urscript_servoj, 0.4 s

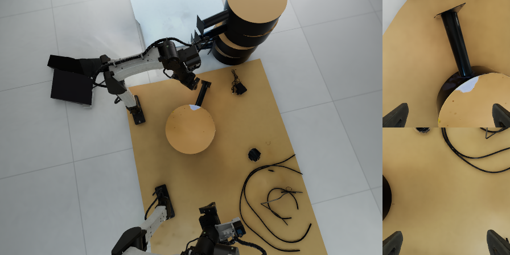R joints -12 77 98 -84 -7 -11, 274 -347 303, 46 2 -89, 1 -100 -2, 94. L joints -3 99 101 -77 5 -36, 367 276 212, 25 -10 -96, 50 -84 22, 94. Camera 266 -46 894, 5 13 -99, 94 -34 0
servoj([-0.2047, 1.3440, 1.7043, -1.4692, -0.1198, -0.1850]) # right
rq_move(0) # right
servoj([-0.0554, 1.7344, 1.7586, -1.3364, 0.0844, -0.6280]) # left
rq_move(0) # left

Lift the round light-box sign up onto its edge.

servoj([-0.1467, 1.8674, 1.7566, -1.2324, 0.0493, -0.9529]) # left
